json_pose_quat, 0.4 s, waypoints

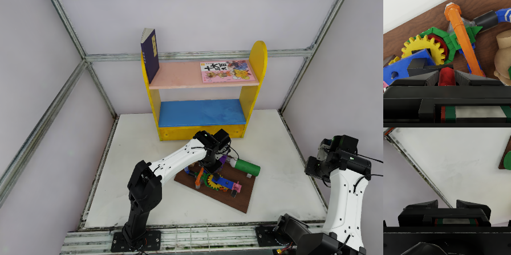R 188 -425 219, 35 -23 -91, 49 87 -3, 31. L 256 -20 144, 10 -12 -99, 79 62 1, 20. Camera -118 62 877, 65 -1 -76, -3 -100 -2
{"right": {"position": [0.188, -0.425, 0.219], "rotation": [0.205, 0.245, 0.945, -0.071], "gripper": 0.031}, "left": {"position": [0.256, -0.020, 0.144], "rotation": [0.074, 0.437, 0.896, -0.031], "gripper": 0.020}}

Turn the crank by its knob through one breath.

{"right": {"rotation": [0.205, 0.244, 0.945, -0.071]}, "left": {"position": [0.259, -0.023, 0.145], "rotation": [0.079, 0.437, 0.895, -0.036], "gripper": 0.050}}
